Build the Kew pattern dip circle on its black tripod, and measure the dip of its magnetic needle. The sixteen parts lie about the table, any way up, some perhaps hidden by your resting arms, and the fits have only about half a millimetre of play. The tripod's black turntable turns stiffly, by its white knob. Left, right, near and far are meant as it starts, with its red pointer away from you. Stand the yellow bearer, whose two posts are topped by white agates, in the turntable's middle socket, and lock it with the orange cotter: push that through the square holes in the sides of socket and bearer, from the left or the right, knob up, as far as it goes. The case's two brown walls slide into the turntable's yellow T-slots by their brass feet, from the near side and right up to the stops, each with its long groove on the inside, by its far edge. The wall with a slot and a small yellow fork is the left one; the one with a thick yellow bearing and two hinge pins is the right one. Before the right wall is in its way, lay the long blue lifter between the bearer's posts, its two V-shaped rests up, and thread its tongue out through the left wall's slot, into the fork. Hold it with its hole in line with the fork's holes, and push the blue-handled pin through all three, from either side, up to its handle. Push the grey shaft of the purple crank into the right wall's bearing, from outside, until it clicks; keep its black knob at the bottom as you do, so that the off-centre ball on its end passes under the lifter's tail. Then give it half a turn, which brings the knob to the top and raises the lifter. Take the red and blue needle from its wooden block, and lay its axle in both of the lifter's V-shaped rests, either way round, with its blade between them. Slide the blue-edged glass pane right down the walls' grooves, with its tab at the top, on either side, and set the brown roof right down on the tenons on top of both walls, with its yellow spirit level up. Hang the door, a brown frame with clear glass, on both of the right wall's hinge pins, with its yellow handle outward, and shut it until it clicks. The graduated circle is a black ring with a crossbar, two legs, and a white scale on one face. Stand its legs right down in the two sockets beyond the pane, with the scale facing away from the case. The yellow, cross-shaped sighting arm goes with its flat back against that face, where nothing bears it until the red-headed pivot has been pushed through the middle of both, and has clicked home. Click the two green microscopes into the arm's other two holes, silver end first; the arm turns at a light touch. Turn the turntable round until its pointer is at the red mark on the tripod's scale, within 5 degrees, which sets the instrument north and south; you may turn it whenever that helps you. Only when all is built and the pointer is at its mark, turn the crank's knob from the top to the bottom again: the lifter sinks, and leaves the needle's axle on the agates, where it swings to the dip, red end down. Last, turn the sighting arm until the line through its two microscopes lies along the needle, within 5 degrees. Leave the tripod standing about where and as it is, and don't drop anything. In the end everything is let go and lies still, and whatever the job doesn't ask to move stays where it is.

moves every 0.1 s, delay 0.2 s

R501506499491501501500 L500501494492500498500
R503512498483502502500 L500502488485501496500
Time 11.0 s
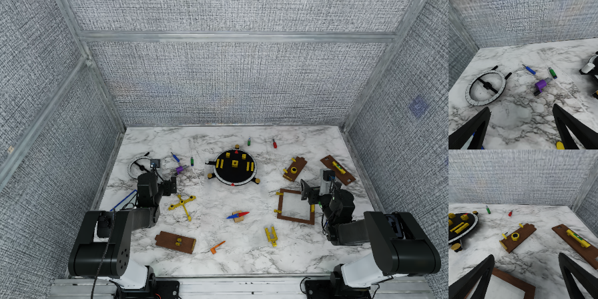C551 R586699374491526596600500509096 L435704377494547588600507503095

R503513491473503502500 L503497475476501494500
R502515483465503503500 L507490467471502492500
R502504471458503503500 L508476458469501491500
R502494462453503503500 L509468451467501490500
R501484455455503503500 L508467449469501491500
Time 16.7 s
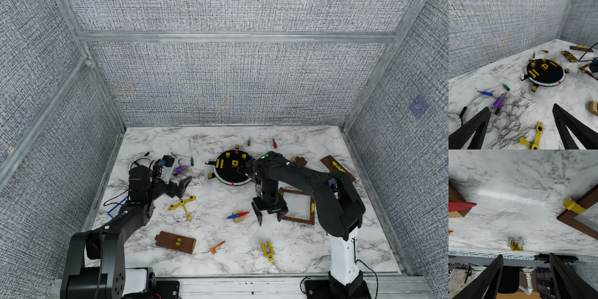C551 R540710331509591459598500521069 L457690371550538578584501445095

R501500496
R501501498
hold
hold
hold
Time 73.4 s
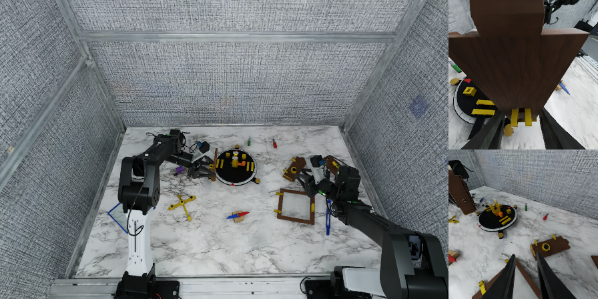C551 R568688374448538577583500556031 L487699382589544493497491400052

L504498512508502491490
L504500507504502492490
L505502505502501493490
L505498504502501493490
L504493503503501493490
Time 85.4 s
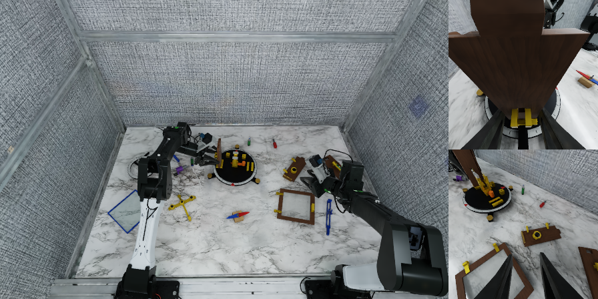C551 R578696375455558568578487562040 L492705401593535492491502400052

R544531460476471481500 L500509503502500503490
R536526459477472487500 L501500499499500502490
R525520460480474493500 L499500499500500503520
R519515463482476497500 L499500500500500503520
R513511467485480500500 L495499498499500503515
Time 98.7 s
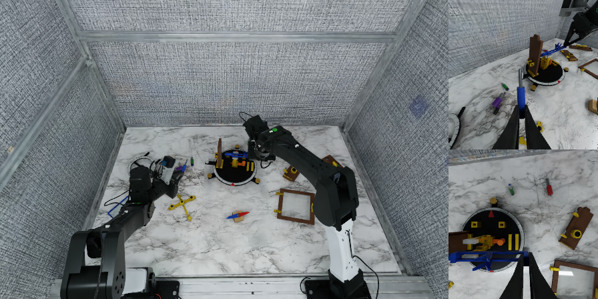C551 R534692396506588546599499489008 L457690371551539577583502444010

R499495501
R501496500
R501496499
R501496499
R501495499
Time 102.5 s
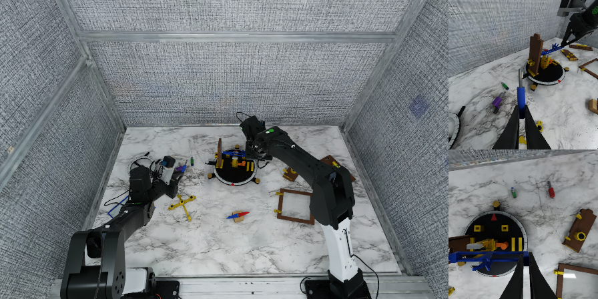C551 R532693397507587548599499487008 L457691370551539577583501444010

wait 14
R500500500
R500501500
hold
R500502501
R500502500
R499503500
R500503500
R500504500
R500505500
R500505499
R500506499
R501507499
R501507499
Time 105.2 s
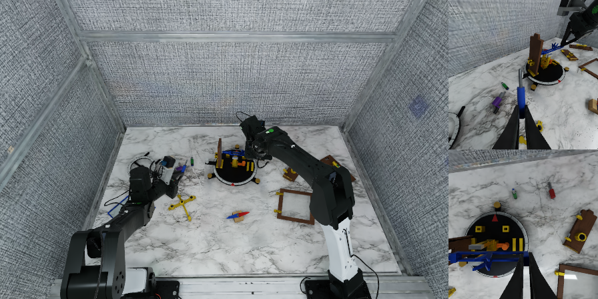C551 R532692398507587549599499487008 L457691370551539577583501444010

R501508498
R501508498
R501508498
R501507498
R501507499
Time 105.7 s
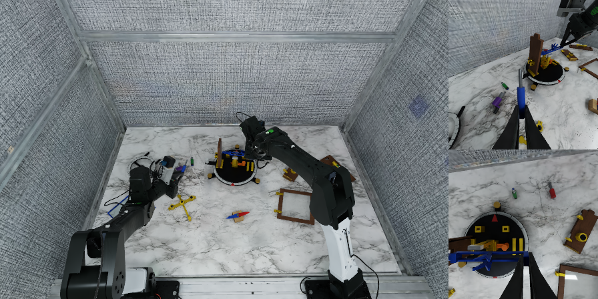C551 R532693398507587549599499487008 L457691370551539577583501444010

R501507499
R501506499
R500509499
R500514499
R500514499
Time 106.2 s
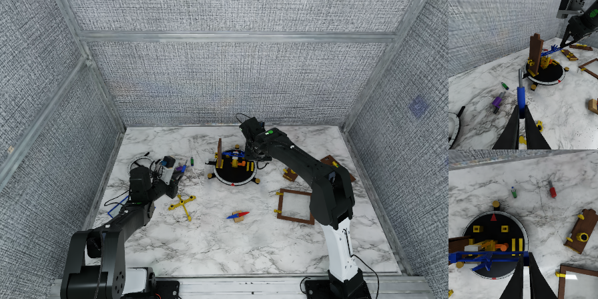C551 R532694398507587549599499487008 L457691370551539577583501444010

R500510500
R499506501
R498504501
R498504500
R498504500
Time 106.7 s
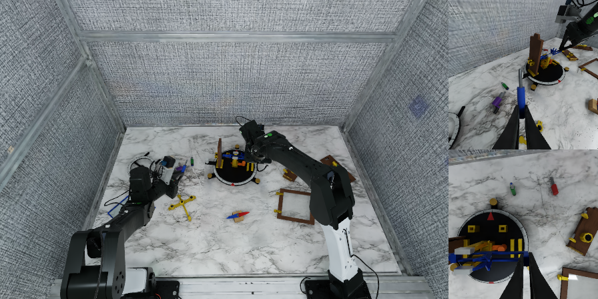C551 R532697398507587549599499487008 L457691370551539577583501444010

R498504500
R498504500
R498504500
R497504500
R497504500
R498504501
R499503501
R499503501
R499502501
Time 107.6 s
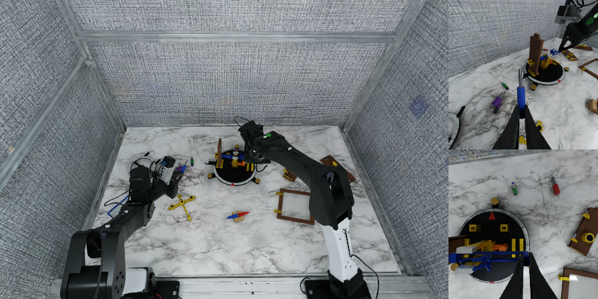C551 R531698397507587549599499488008 L457691370551539577583501444010

hold
R500498501
R500498501
hold
hold
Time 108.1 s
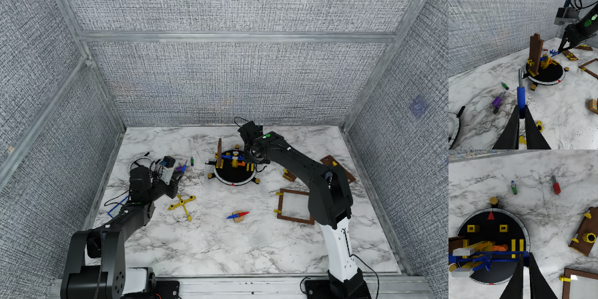C551 R531699398507587548599499487008 L457691370551539577583501444010

R500499500
R499499499
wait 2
R498500499
R498500499
R498500499
R499502499
R500503499
R500503499
R500502499
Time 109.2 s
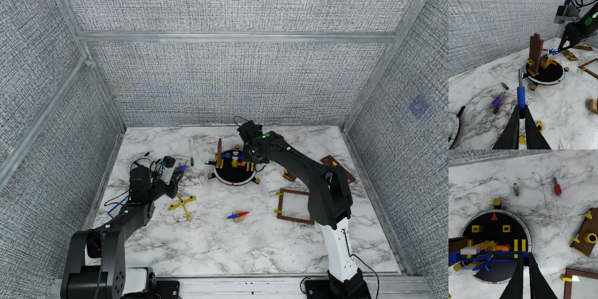C551 R530698398507587549599500487008 L457691370551539577583501444010

hold
hold
hold
hold
hold
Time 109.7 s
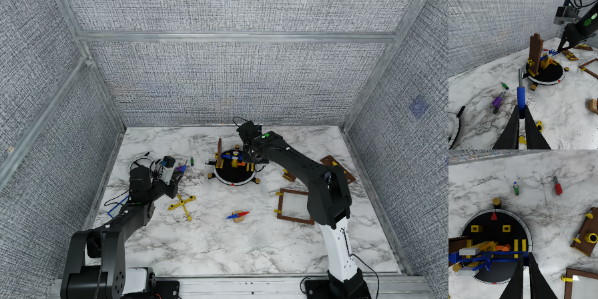C551 R530698398507587549599499487008 L457691370551539577583501444010

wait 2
R499500500501501500493
R498499500
R497499501
R498500501
R498500501
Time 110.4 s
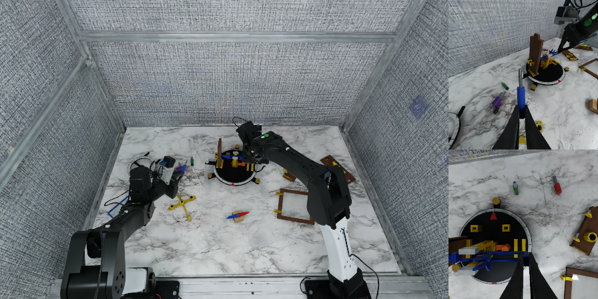C551 R530698398508587549599499487008 L457691370551539577583501444010

hold
hold
R499500500
R499500500
R498500501
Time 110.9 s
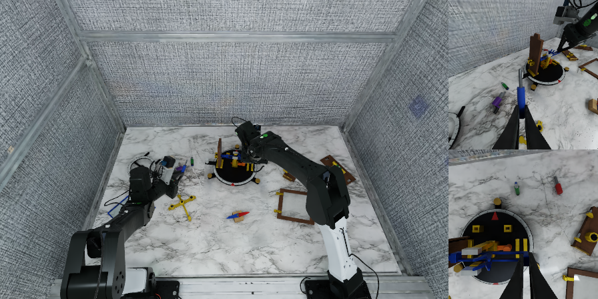C551 R529698398508587549599499486008 L457691370551539577583501444010

R498500501
R498500500
R498500500
hold
hold
R499500500
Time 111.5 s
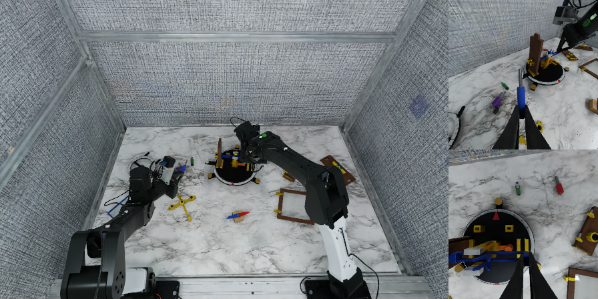C551 R528698398508587549599499486008 L457691370551539577583501444010

R499500500
R498500500
R497500501
R497500501
R496500501
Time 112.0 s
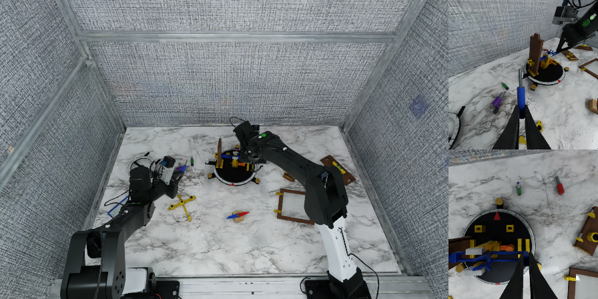C551 R528698398508587549599499486008 L457691370551539577583501444010

R495500500
R494500501
R494500501
R495500500
R497500500
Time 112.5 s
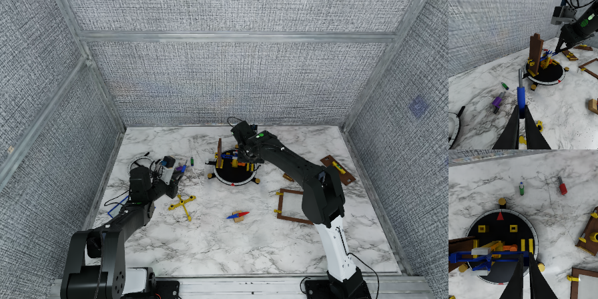C551 R526698398508587549599499487008 L457691370551539577583501444010

R498500500
R498501500
hold
hold
hold
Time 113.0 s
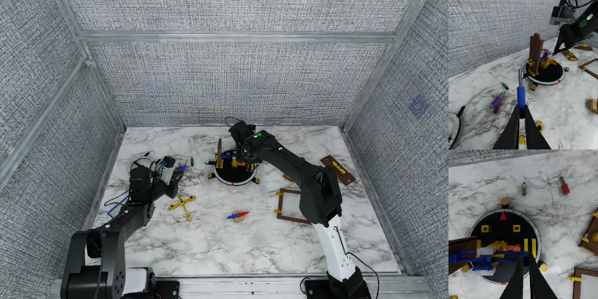C551 R524698398508587549599499487008 L457691370551539577583501444010

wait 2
L508504501493501496491
L516509502486501491491
L522513502477501487491
L526513500473500484491
L532515497464498481491
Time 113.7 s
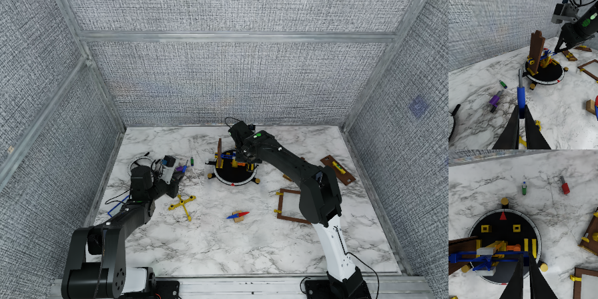C551 R524698398508587549599499486008 L459693371552543574583495445010

L539518495455496478491
L544519495451495479491
L544518494451495481491
L539517491455494485491
L534515490459494488491
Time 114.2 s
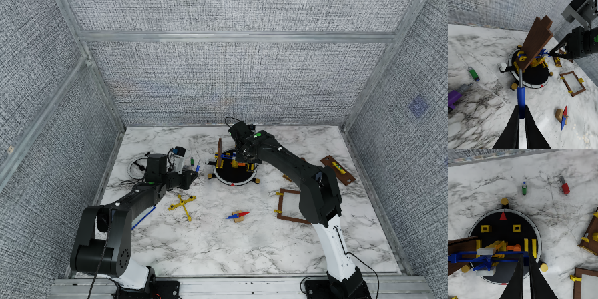C551 R524698398508587549599499486008 L474697373563559551578451461010

L529512489464495491491
L525510490469495493491
L517508495475496495491
L512507500480496496491
L508504506487498498491
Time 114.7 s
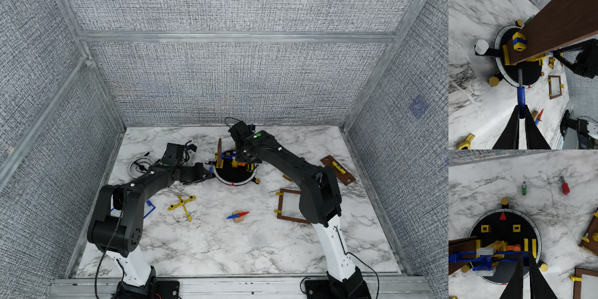C551 R524698398508587549599499486008 L484700373567567532574434486010

L508502508492500499491
L506498506497501499491
L504496504499501499491
L503497500
L503497500
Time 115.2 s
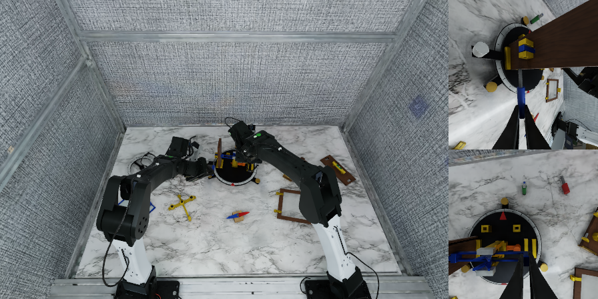C551 R524698398508587549599499486008 L486701378567569527573432495010

L504497499
L504498499
L504499498
L504499498
L503499498
L503500498
L502501498
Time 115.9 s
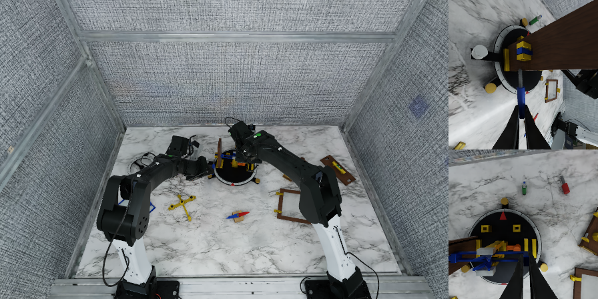C551 R524698398508587549599499486008 L486700378567569527573432495010

L502501498
hold
hold
hold
hold
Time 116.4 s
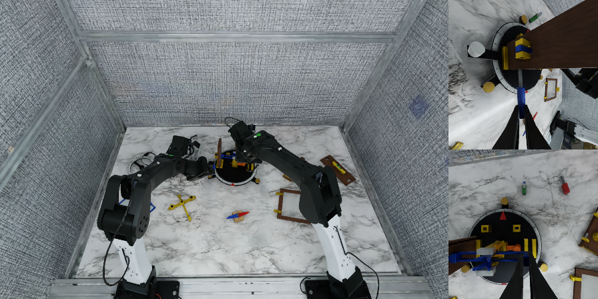C551 R524698398508587549599499486008 L487700378568569526572431495010

hold
L499499504500502501491
L498498507500503502491
L498498507500503502491
L498500503500503502491
L498502499
L498503500
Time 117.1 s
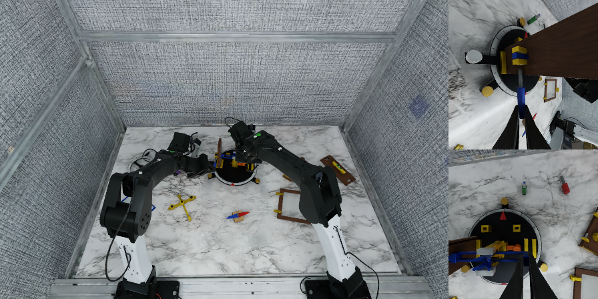C551 R524698398508587549599499486008 L488699380567570524573432494010

L498502501
L498501502
L498501502
L498500503
L498500502
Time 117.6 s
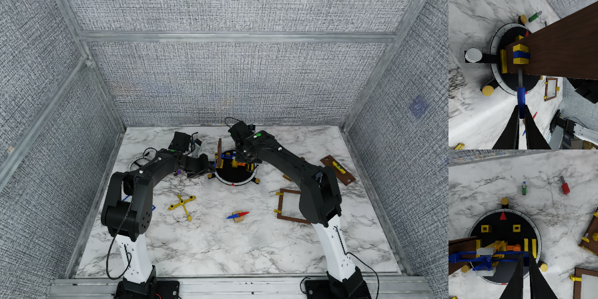C551 R524698398508587549599499486008 L488699379567571523573432494010

L499500502
L498500501
L498500501
hold
hold
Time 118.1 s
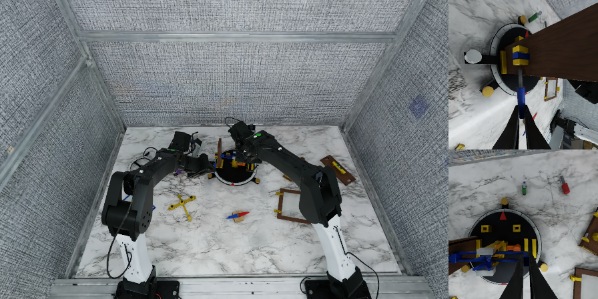C551 R524698398508587549599499486008 L488699380567571523573432494010

hold
hold
hold
L498500501
L498500502
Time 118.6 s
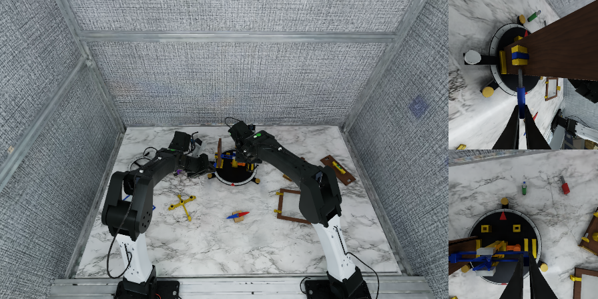C551 R524698398508587549599499486008 L487699380567571523573433492010

L498500502
hold
L500500501
hold
L501500501
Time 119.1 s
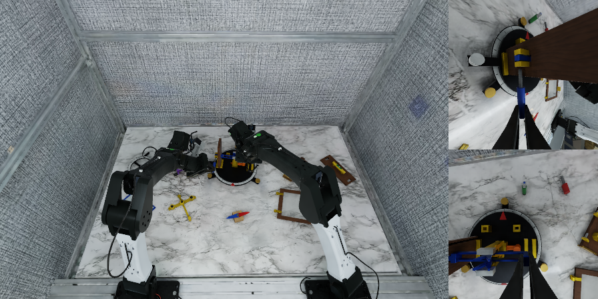C551 R524698398508587549599499486008 L487699380567571523573433493010

L501500501
L501500502
hold
hold
hold
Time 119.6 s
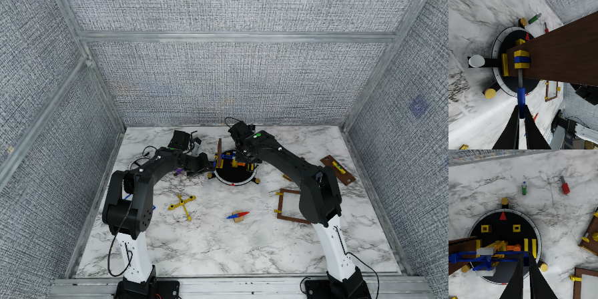C551 R524698398508587549599499486008 L487699381567571523573433493010

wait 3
L501500501
hold
L501500502
L501500502
L501501502
L501501504
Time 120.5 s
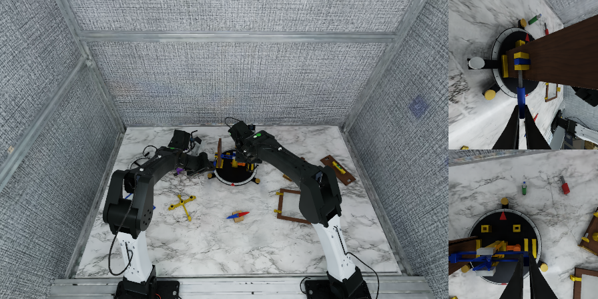C551 R524698398508587549599499486008 L487699382567570523573432493010

L501501505
L500501507
L500501508
L500501506
L500502507
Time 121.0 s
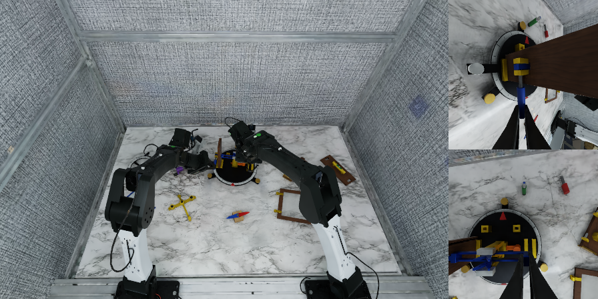C551 R524698398508587549599499486008 L487699383567570522573432493010

L500500500500500500491
hold
hold
hold
L500501501
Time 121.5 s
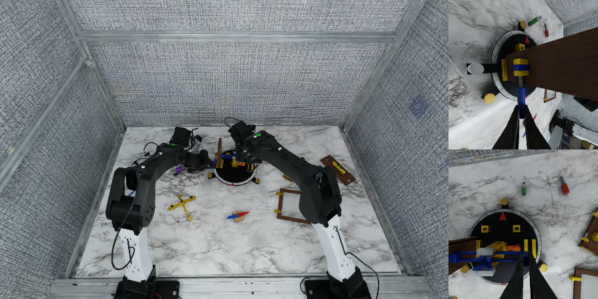C551 R524698398508587549599499486008 L487699384568571521573432494010

L501501502501501501491
L500502504
L500502506
L500501508
L501502510
L501502511
L501502511
L500502511
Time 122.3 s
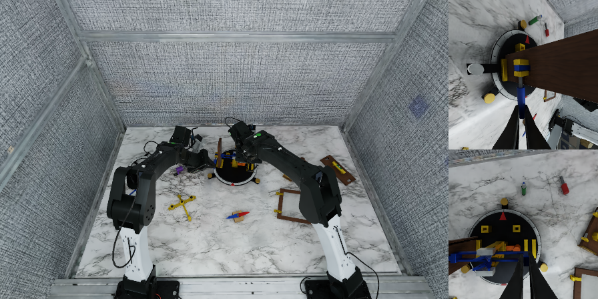C551 R524698398508587549599499486008 L487699384568571519573432494010

L500502509
L500502507
L500502506
L500502505
L500502505
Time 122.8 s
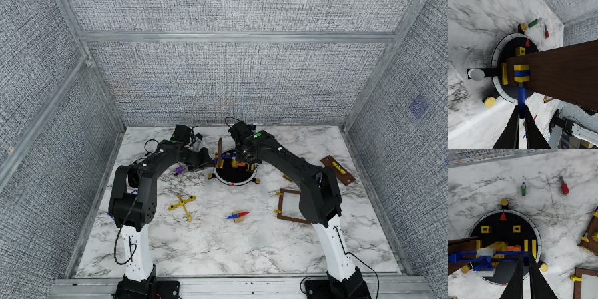C551 R524698399508587549599499486008 L488699386568571520573432494010

L500501505
L500501504
L500501504
L499501503
L499501503
hold
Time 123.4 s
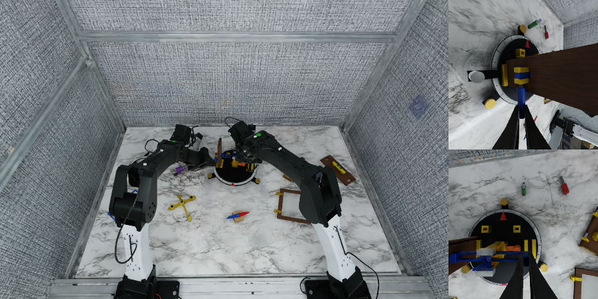C551 R524698399508587549599499486008 L488699387568571521573432493010

L499500498
L499500497
L499500498
L499500498
L499500498
L499500497
L499500498
L499500498
L499500498
L500500498
L500500497
L500500498
L499500498
L499500498
L500500498
R501500501 L497512495495500500491
R502500501 L493523493491500501491
R502500501 L493522495492500501491
R502500501 L494520498494500501491
R503500501 L494520499495499502491
